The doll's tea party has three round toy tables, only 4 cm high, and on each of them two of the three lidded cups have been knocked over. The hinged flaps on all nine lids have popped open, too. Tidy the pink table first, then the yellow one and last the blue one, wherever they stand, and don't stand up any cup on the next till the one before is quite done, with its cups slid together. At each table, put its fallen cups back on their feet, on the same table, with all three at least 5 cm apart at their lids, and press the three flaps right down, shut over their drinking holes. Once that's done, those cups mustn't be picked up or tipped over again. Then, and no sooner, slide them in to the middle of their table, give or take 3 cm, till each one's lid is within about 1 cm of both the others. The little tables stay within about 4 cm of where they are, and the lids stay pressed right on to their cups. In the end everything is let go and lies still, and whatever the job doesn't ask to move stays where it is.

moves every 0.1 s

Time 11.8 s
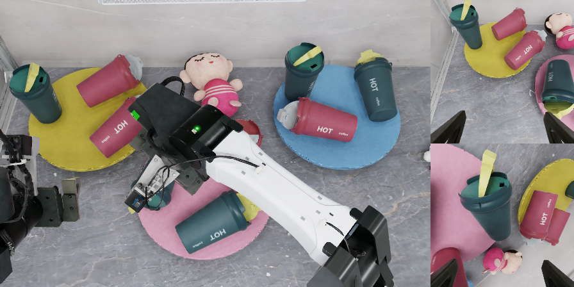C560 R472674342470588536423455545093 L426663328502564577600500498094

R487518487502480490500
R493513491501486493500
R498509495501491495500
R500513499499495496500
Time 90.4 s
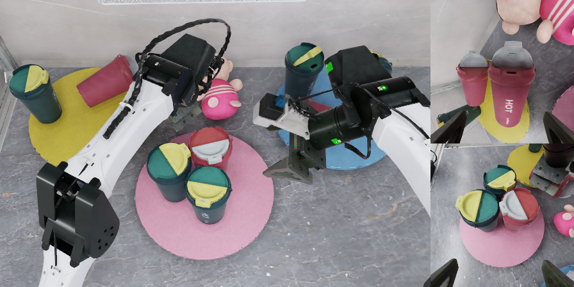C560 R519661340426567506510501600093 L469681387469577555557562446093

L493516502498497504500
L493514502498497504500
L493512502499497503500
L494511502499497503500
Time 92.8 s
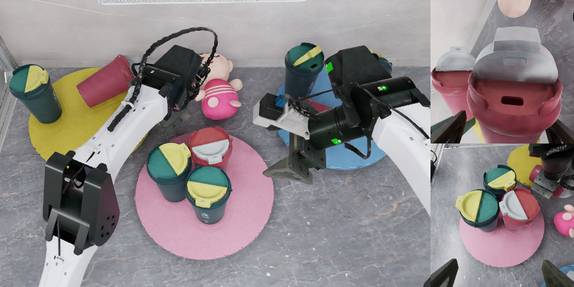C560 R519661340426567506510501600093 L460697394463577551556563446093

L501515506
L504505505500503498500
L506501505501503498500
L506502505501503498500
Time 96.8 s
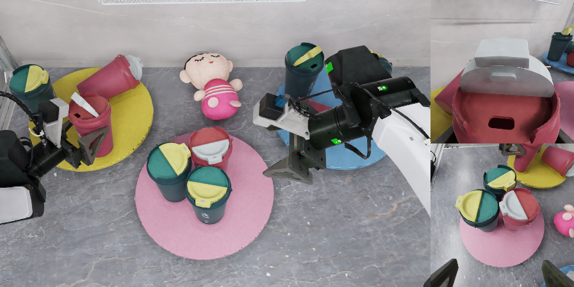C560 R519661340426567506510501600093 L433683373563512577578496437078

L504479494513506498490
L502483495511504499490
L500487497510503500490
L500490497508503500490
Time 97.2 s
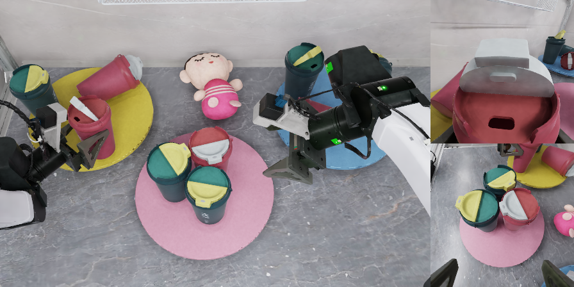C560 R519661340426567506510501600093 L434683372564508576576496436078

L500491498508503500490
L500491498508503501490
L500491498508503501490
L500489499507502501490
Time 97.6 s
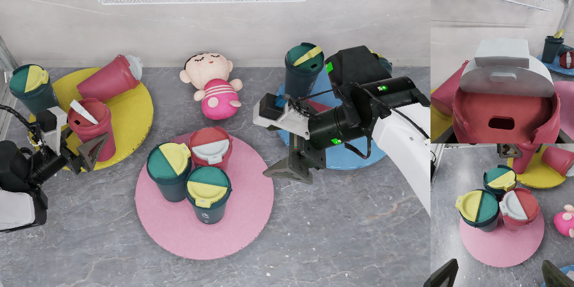C560 R519661340426567506510501600093 L433685371565506575576496435078

L500489499507502501490
L500489500506502501490
L500489500506502501490
L500489500506501501490
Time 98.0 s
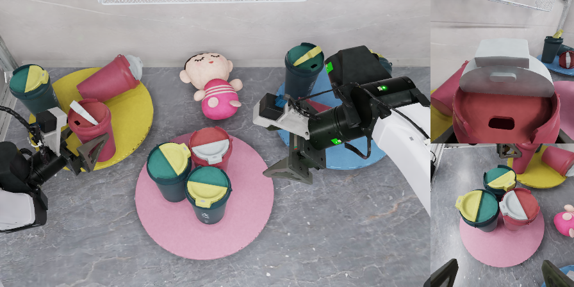C560 R519661340426567506510501600093 L433685371565506575576496435078

L500489500506501501490
L500489500505501501490
L500491500505501501490
L500493501503501501490
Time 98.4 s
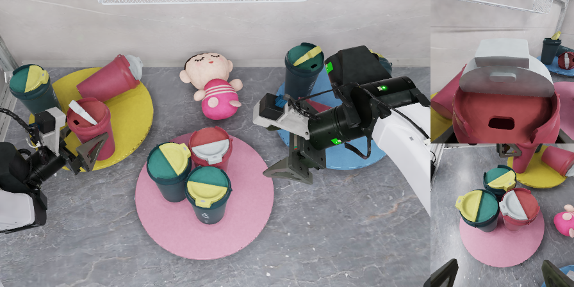C560 R519661340426567506510501600093 L433683371566504575575499434078

L500494501
L500496501
L499497502
L499497502
L499497502
L499497502
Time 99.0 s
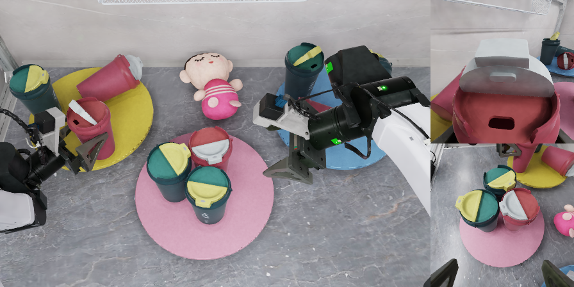C560 R519661340426567506510501600093 L434683371567503575575499433078

L499497502
L499498501
hold
hold
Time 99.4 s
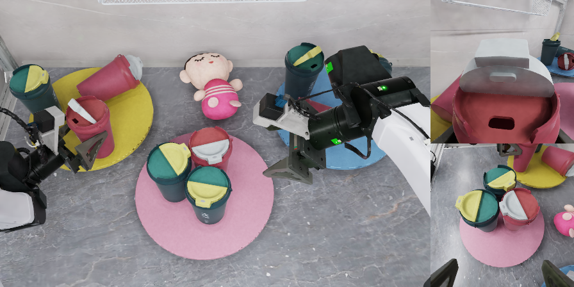C560 R519661340426567506510501600093 L433682371566503575575500434078

hold
hold
hold
hold
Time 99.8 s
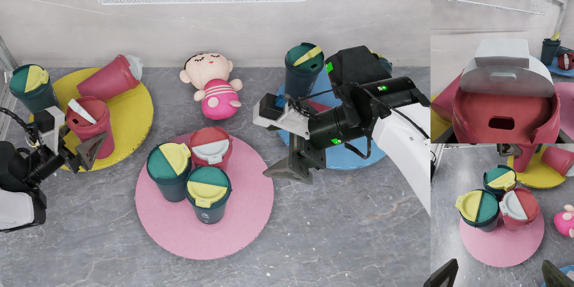C560 R519661340426567506510501600093 L433683371566503575575499434078

hold
L500506499
L499514499499500500490
L499513499
L499512498501500500490
L500510498
L501509498
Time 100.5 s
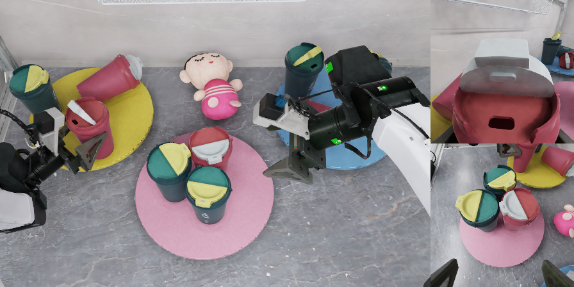C560 R519661340426567506510501600093 L433683371566503575575500434078

L501509498
L501510498
L501511498
L501510498
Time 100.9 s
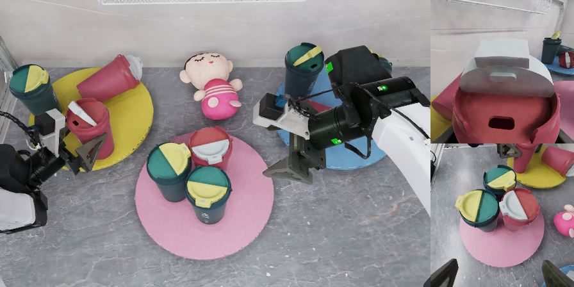C560 R519661340426567506510501600093 L433685371566502575575501434078

L501506498498500499517
L501502498499500499517
L501503498498500499515
L501506498497500499500
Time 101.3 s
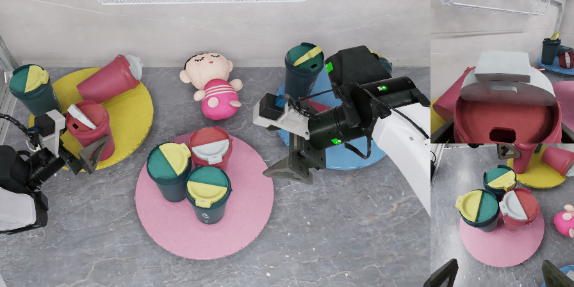C560 R519661340426567506510501600093 L433684371566501575575503434093

L500507498495500499500
L500507499496500499500
L492510488493499500500
L483513477490498502500
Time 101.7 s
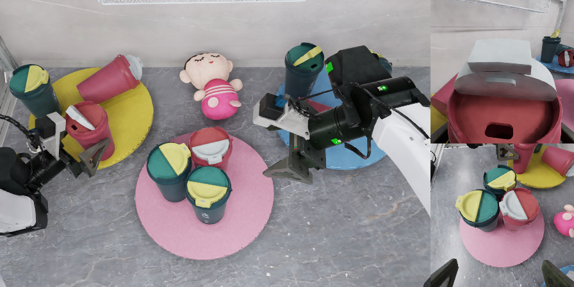C560 R519661340426567506510501600093 L432687369566504575575499434093

L476514467488497504500
L472499467490494508500
L474490467490491510500
L481490472491492510500
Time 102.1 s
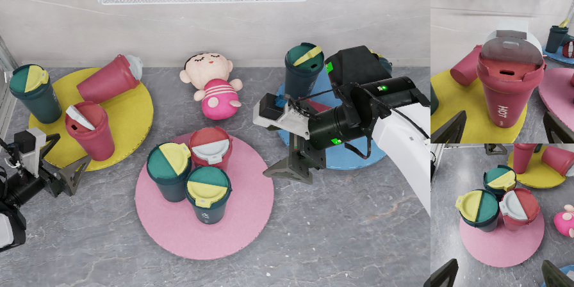C560 R519661340426567506510501600093 L422686358559516579581496441093

L485489480489491510500
L487490486486490510500
L493489487482490510500
L496486487481490511500
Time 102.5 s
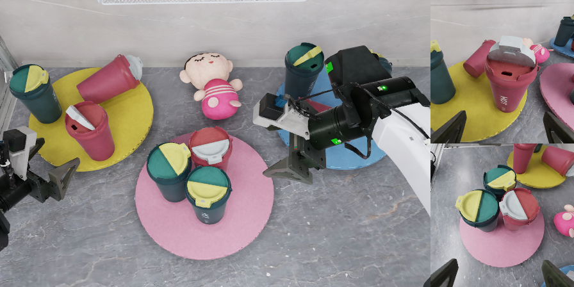C560 R519661340426567506510501600093 L419680353549529582586498449093

L499482489479490511500
L502482489477490510500
L504479491474489509487
L505475492473488508487
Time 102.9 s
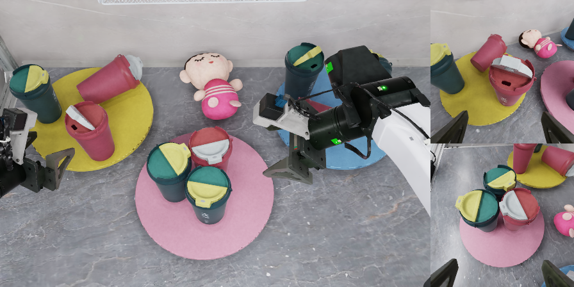C560 R519661340426567506510501600093 L420670353539547579590499457085

L508473499472489508470
L510474505471489508477
L512477512472490508465
L512485516473489508477
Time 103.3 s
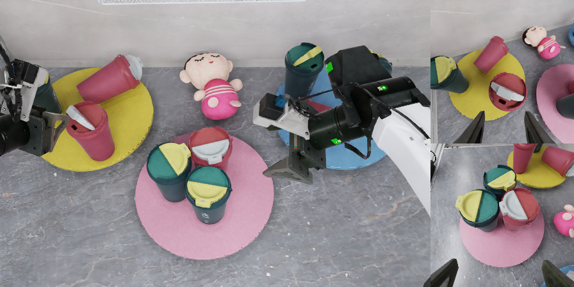C560 R519661340426567506510501600093 L426656360529565571593499463043

L512498517477491507460
L510505516482493506470
L508508514487494505483
L506506513491495505500
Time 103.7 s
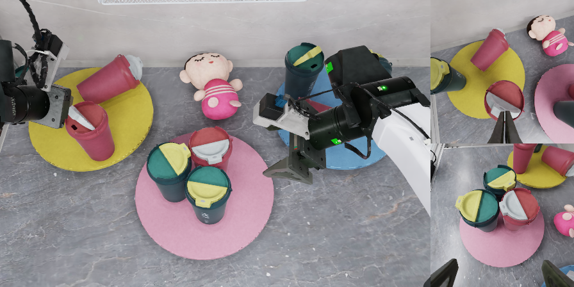C560 R519661340426567506510501600093 L430657367522577560594499467003

L506500512494497504500
L505496510497498503500
L504498508498498502496
L503502505
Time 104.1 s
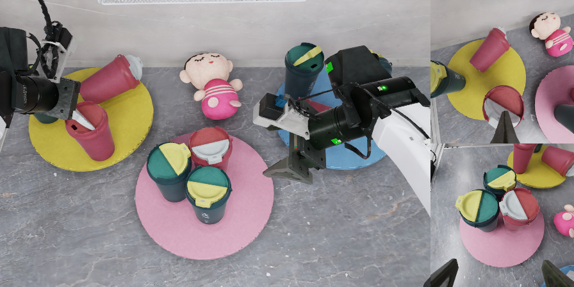C560 R519661340426567506510501600093 L432658370519579558595500469000

L503504505498500501500
L503504507
L504503508
L505502508
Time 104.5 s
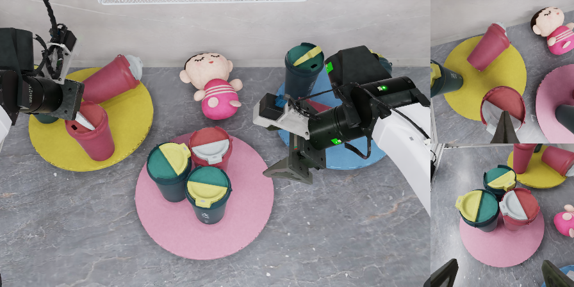C560 R519661340426567506510501600093 L433661371519581555595499469000

L505499507
L504496506
L502494506
L502494506
L501495506
L501494506
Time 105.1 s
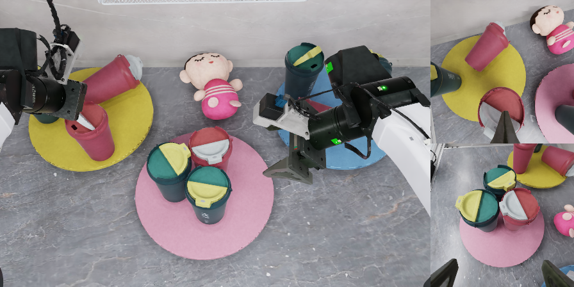C560 R519661340426567506510501600093 L433662371519581555595499469000

L501495505
L501495504
L501497502
hold
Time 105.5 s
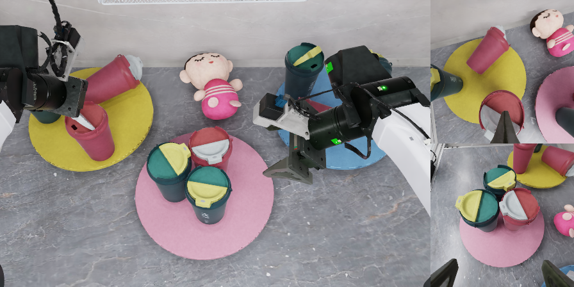C560 R519661340426567506510501600093 L434660372519580557595500469000

hold
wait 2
L497501496502502499500
L493501493505503499500
L490507489504504499500
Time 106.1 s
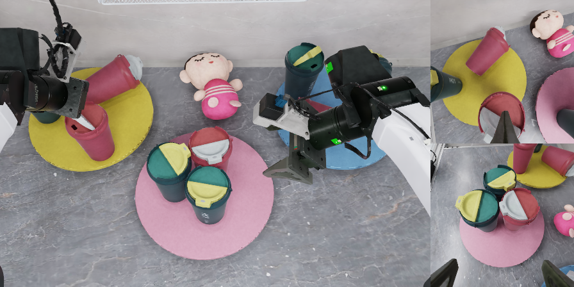C560 R519661340426567506510501600093 L433663372520580557595500468000

L488508484504503500500
L487503485505503500500
L488503485505503500500
L490508487504502500500
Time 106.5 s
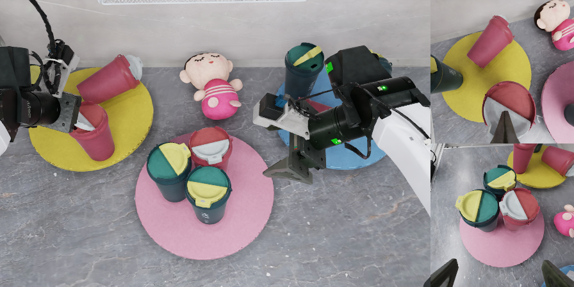C560 R519661340426567506510501600093 L429667369520579558595500468000

L491512488503502500500
L495514488502502500500
L497512488502502500500
L498507489502502500500
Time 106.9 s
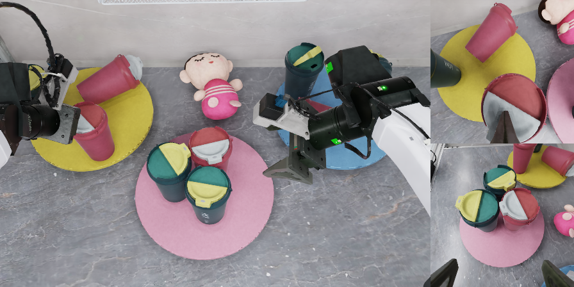C560 R519661340426567506510501600093 L428673367520579558595500468000

L498505489
L498508484497502500500
L499512479493502499500
L498500484492501501500
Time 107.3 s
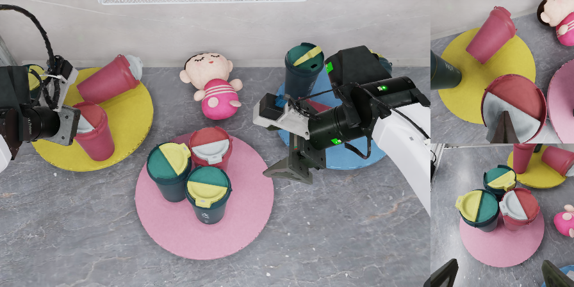C560 R519661340426567506510501600093 L428673367520578559595500468000

L497488490491501502500
L499482500492504508500
L500481512495507513500
L504492516495510519500
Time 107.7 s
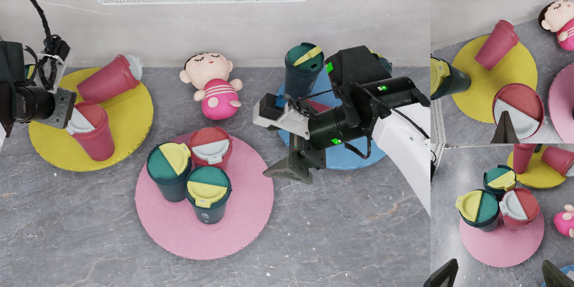C560 R519661340426567506510501600093 L427664372516579559594507466000

L507500518494513523500
L507503521495513526514
L505503523496513527512
L505505524497512528532
